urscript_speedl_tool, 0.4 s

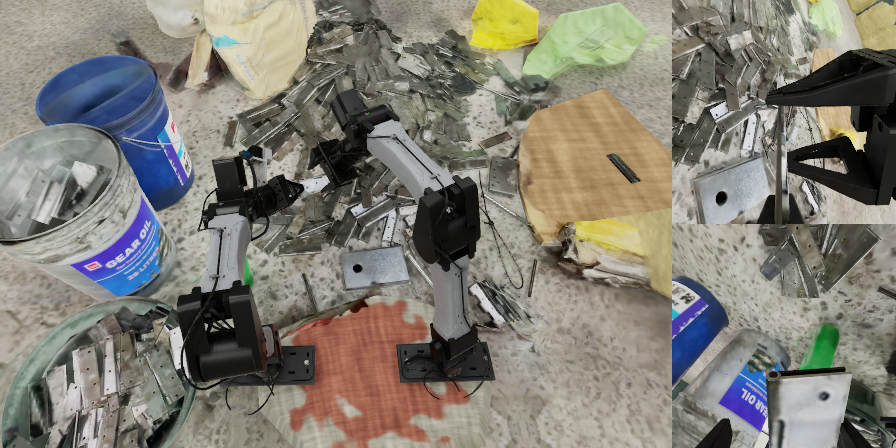R -48 701 581, -57 81 9, 48 43 -77, 61. L -91 681 532, 65 45 61, 66 -73 -16, 6. Camera 1030, -1 84 54, 100 1 0

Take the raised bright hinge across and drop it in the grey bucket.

speedl(in_tool([0.020, 0.007, -0.058, -0.07, 0.05, -0.02]), a=5) # right
rq_move(90) # right
speedl(in_tool([0.000, 0.004, -0.067, 0.20, 0.12, 0.03]), a=5) # left
rq_move(255) # left
